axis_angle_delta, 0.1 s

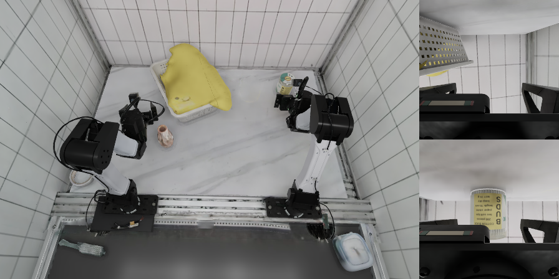R 514 -347 65, 94 0 -35, 0 100 0, 95. L 383 310 130, 96 21 -20, -20 98 5, 95. Camera -200 3 887, 49 1 -87, 2 -100 0

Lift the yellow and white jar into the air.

right position: 0.8 0.0 -0.4; rotation: -0.18 -0.88 -0.43 0.4
